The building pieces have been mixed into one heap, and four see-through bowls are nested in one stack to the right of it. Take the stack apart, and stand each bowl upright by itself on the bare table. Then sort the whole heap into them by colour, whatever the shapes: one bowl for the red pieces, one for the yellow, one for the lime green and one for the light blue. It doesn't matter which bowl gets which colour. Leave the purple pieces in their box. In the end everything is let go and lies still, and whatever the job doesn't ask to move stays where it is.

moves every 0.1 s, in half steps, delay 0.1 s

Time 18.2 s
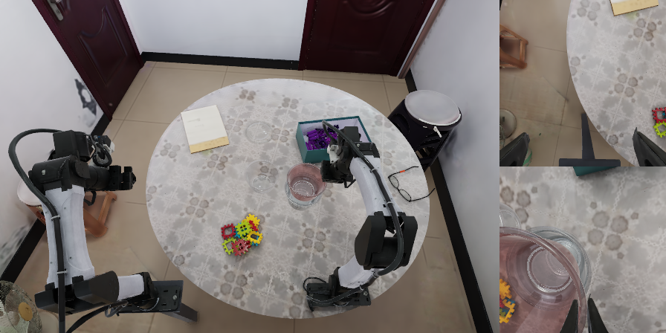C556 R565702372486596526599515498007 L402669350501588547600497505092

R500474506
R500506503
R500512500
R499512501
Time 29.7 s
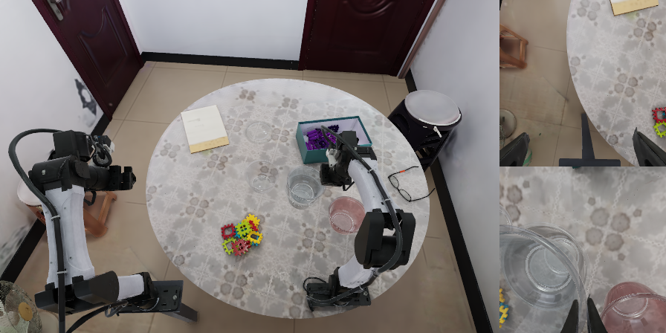C556 R565708372487596524599514497006 L402669350501588547600497505092

R500460506
R500492500
hold
hold
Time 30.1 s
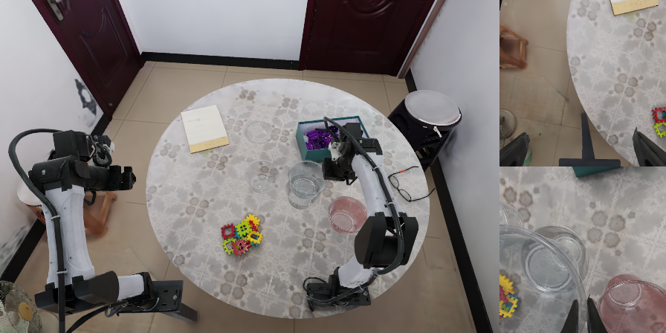C556 R565701372487596525599514498006 L402669350501588547600497505092

hold
hold
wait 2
R500496503
hold
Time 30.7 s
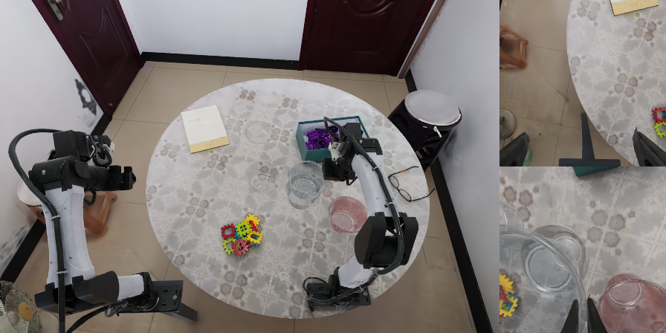C556 R565701372487596525599514498006 L402669350501588547600497505092

hold
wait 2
R497506469497500500494
R496510439494500500494
R494514411492500500494
